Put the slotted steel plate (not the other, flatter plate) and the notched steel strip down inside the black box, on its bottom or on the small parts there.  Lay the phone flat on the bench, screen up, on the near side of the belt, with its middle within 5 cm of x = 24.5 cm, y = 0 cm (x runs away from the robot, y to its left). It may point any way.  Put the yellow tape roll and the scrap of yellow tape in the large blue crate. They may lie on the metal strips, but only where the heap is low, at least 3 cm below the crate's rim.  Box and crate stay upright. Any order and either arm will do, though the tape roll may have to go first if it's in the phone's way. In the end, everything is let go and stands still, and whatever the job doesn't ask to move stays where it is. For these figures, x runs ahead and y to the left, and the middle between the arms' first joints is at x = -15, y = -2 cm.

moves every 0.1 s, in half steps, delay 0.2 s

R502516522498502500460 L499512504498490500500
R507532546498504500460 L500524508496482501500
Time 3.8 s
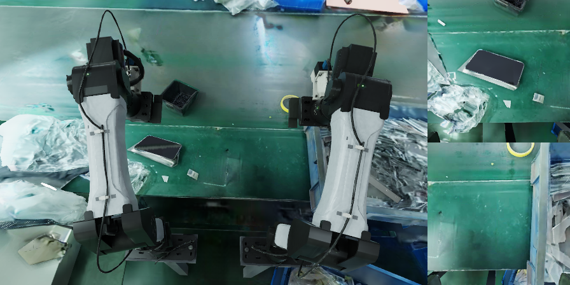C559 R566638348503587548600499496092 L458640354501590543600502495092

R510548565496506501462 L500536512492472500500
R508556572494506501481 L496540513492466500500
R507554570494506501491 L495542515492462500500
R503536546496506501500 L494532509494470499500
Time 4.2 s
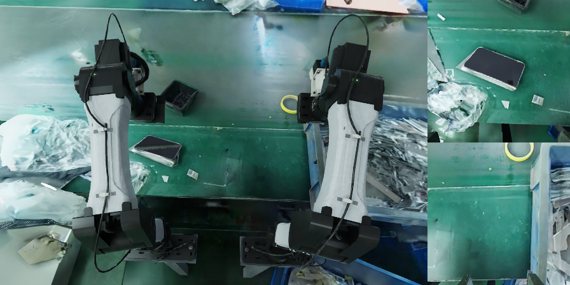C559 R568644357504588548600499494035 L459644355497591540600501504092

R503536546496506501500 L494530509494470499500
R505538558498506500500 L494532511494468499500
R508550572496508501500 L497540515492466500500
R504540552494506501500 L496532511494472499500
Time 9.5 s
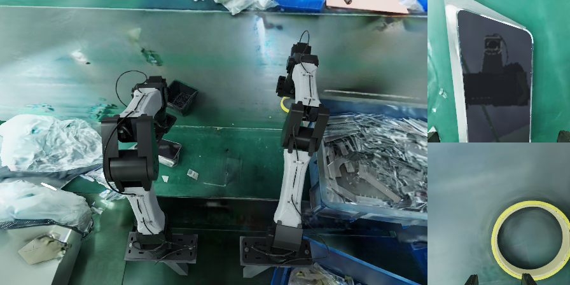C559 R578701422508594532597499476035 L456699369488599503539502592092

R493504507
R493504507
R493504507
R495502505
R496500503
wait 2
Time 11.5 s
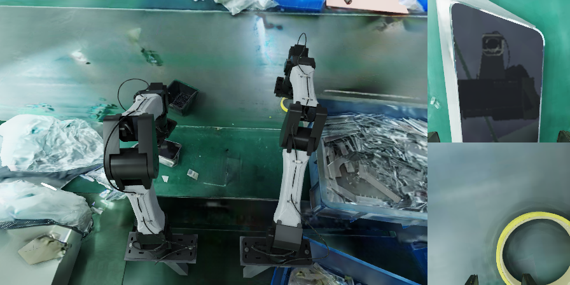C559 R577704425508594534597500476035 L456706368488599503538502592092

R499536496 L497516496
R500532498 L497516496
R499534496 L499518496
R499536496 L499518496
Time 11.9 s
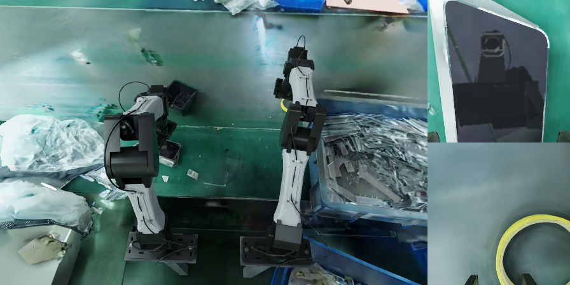C559 R577707425508594534597500476035 L456708368488599503538502593092

R500530498 L499516496
R499532494 L499516496
R499534492 L499516496
R499534492 L499516496
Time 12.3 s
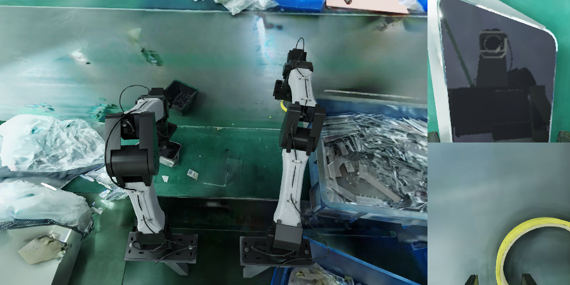C559 R577709426508594534597500476035 L456711368488599503538502593092

R500500500500500500500 L500500500500500500500
R500500500
L500498500
L500496500
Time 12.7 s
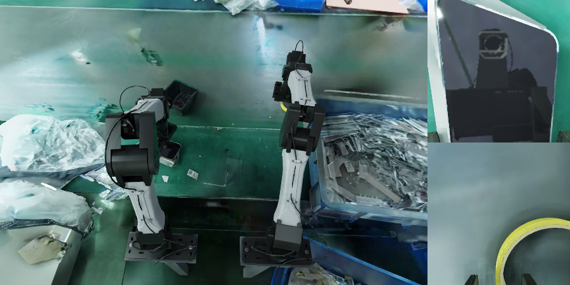C559 R577711426508594533597500476035 L456711368488599503538502593092

L500494500
L500492500
L500490500
R500496498 L500490500
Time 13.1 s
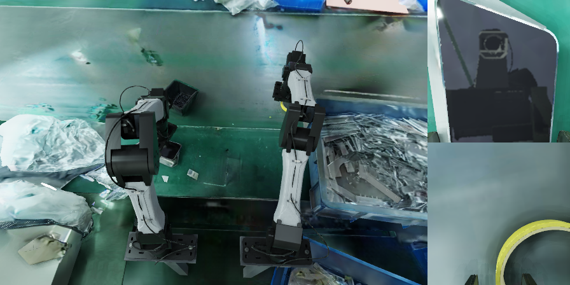C559 R577711426508594534597500476035 L456711368488599503538502593092

R500492500 L500490500
R500494502 L500490500
R500496502 L500490502
R500498500500500500500 L500492502
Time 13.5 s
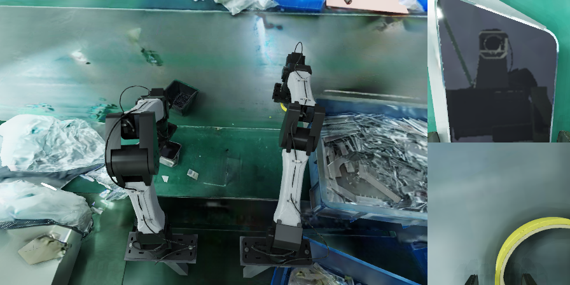C559 R577713425508594533597500476035 L456711368488599503538502593092

R500500498 L499492504
R500500500 L501492504
R500504498 L501492504
R500508498 L501492504
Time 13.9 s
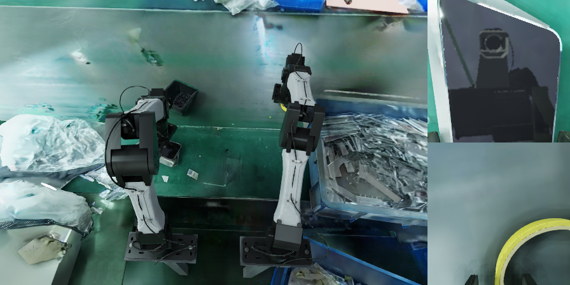C559 R577714426508594533597500476035 L456711368488599502538502593092

R497510496 L501490504
R500500500 L501492504
R500500500500500500500 L501492504
L501490506
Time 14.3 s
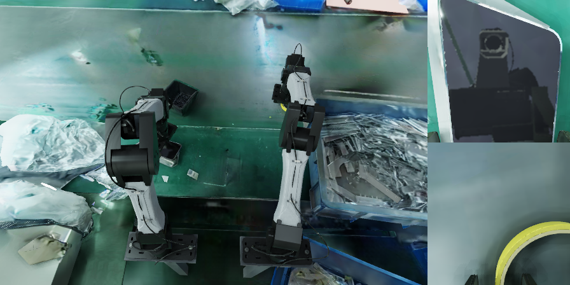C559 R577714426509594534597500476035 L456711368488599502538502593092

L501492504
L501492504
L501492504
R500502500500500500465 L501492504502500500460
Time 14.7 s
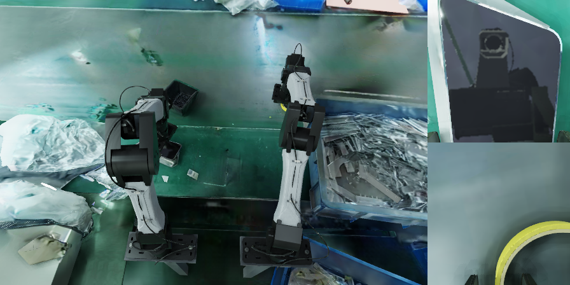C559 R577714426509594534597500476035 L456711368488599502538502593092

R500502500500500500465 L501492504502500500460
R500502500500500500489 L501492504502500500460
R498502498500500502494 L501492504502500502460
R498502498500500502494 L501492504502500502460
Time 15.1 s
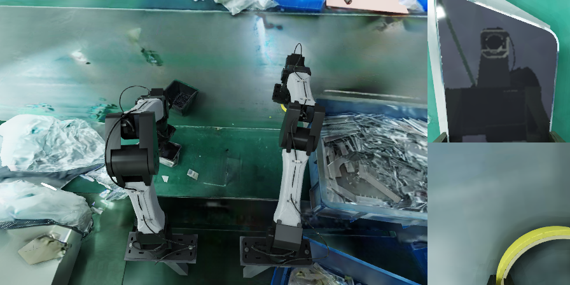C559 R578714426510593534597499476007 L456711368488599502538503593073

R498502498498500502494 L501492504
L501492504
L501492504
L501492504
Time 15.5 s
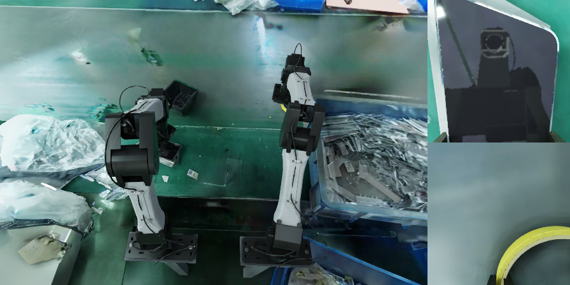C559 R578714426510593534597499476007 L456711368488599502537503593073

L501492506
L499492506
L499492506
R499502504 L499492506
L499492506
L499492506
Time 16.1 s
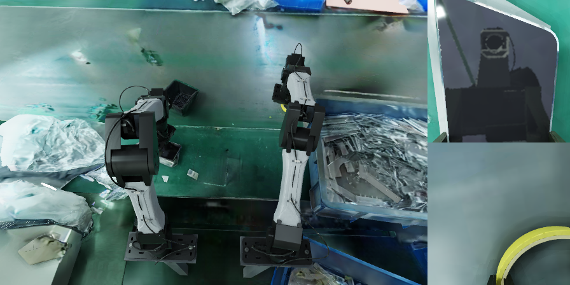C559 R578714426509594534597499475007 L456711368488599502537502593073

L499492506
L499492506
L499492506
L499494506
L499494504
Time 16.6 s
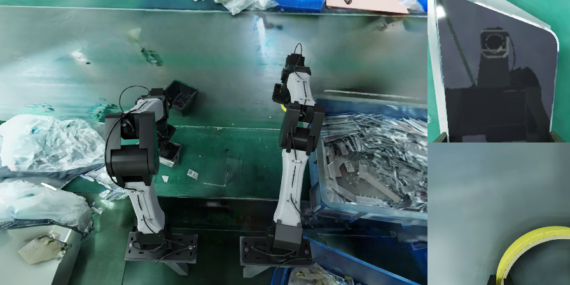C559 R578714426509594534597499475007 L456711368488599502537503593073

L498496502
L498496502
L496496503
L496496503
L498496502
L498496502
L498496502
L498496502
L498496502
L496496503
L496496503
R500472498506498499494 L500472508
R499444496510498498494 L503448514
R499416492514500497494 L524442522
R499388492516500497494 L547450524509502504490
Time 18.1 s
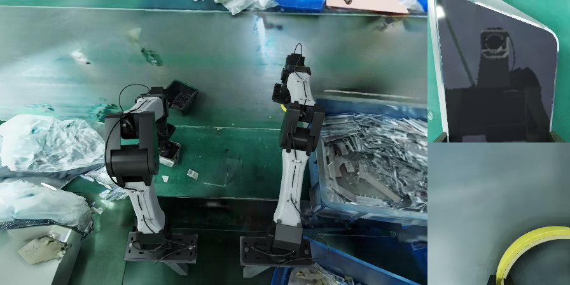C559 R578714426509594534597499475007 L456708368488599501537504593073

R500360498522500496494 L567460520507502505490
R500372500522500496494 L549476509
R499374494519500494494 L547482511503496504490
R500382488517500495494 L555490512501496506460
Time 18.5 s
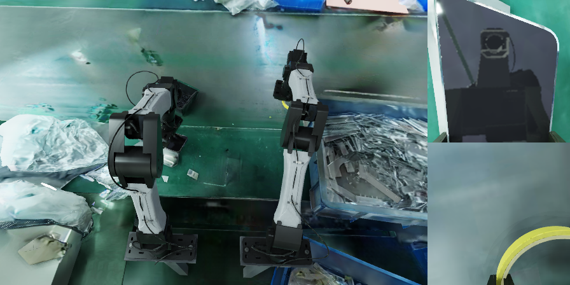C559 R577703426510591540597500476007 L465699371486599504540502592058

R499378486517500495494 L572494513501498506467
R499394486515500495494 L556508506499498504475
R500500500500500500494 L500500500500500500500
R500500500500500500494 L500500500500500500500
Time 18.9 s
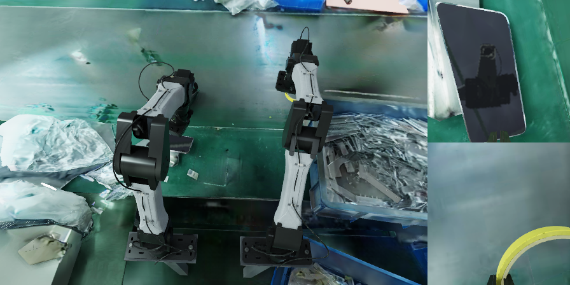C559 R577691426510588545597501476007 L475693375485598511541496591000

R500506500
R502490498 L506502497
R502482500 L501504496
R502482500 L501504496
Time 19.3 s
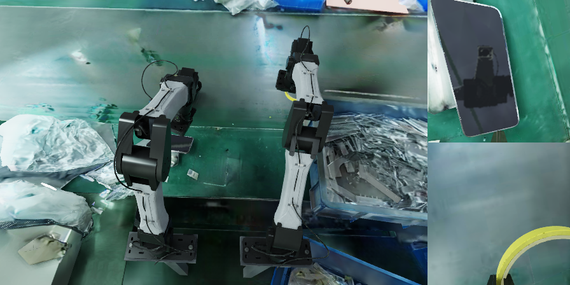C559 R577693426510589545597501476007 L474693375485598511539496592000

R502482500 L501504496
R502454500509500496494 L493506493491496498540
R502426500516500497494 L482508493484490493540
R502396500522502496494 L481512495482488491540
R502368500526502495494 L481524497482486489540
R504352499529502494494 L487536494477486488540
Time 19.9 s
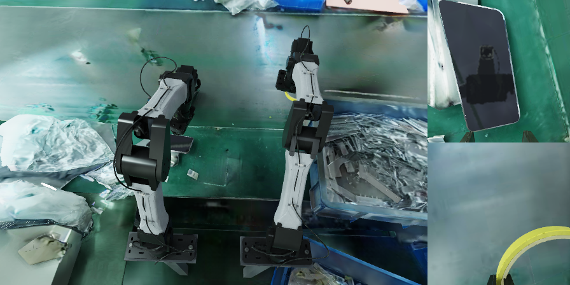C559 R577692426510588546597502476007 L472689375485599508537498593048

R502376500526500495494 L494538491479490488525
R507376493526500495494 L493538493481490487509
R510372486526502495494 L492536491479490488500
R512358479529502492494 L490538492479488486500
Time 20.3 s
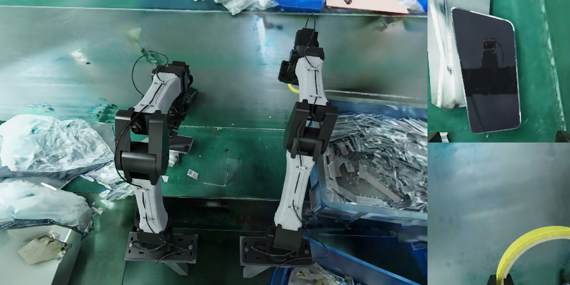C559 R577679426511584553597503476007 L469690375488599502531502595091

R513380481523502494494 L495538493481490487500
R526410456515502495494 L499540494484492489500
R540440433509502496494 L501544494484494489500
R547452416506500497494 L499548492484494489500
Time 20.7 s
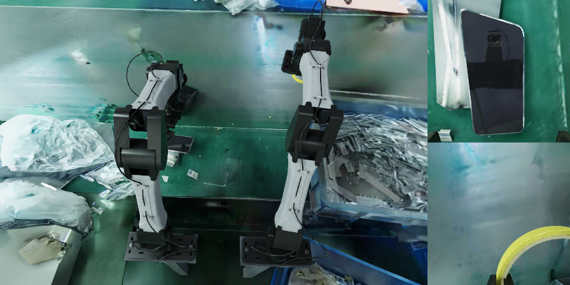C559 R576665425512578561597504477007 L467691375491600497527505596091

R547448434507502497494 L498544490484494491500
R547456434505500495494 L502544489486496492500
R543474427501498496494 L504546491488498492500
R546490412497498496494 L504550489486498492500
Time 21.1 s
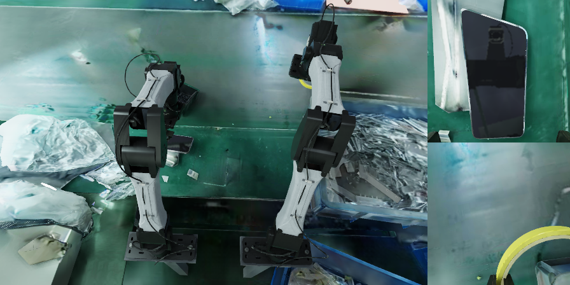C559 R581663415512579561597504476007 L466693375492600495525507597091

R542482431 L504552487487498494500
R540480431503500495494 L503550485487498494500
R539486427501498496494 L503548483485498495500
R546494412497498496494 L503546481485498495500
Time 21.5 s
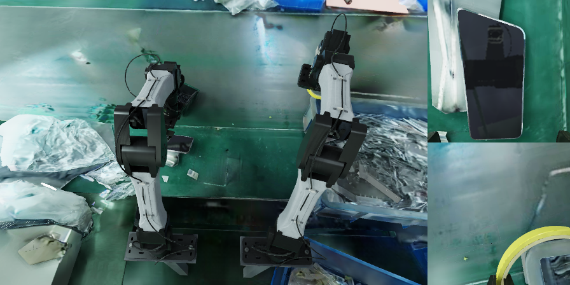C559 R586665405511581557597504476007 L467693376493600496525506597091

R540488431 L503546483485498495500
R538490432499498496494 L503546483485498495500
R535496426499496496494 L503546483485498495500
R542502413497498496494 L503544483485498495500
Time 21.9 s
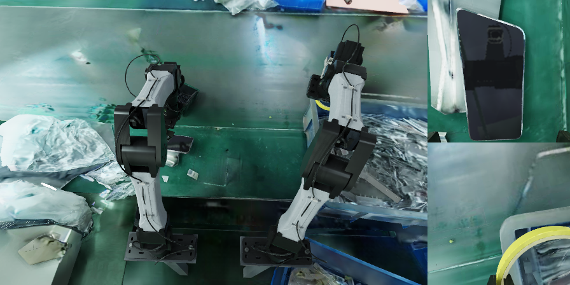C559 R592668394511584554597504475007 L467693376493600496525506597091

R536494430 L503544483485498495500
R532492433499496494494 L503538483487498494500
R531498425497496494494 L501530486491498494500
R538506411495496497494 L501528486491498496500
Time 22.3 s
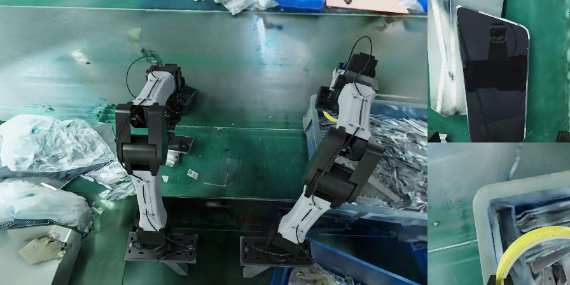C559 R598670384510586551597503475007 L467696375493600493525508596091

R531502425 L502526487491498496500
R529502427495496497494 L502524489491498496500
R528506421495496497494 L502524489491498496500
R534512410493496497494 L502524489491498496500
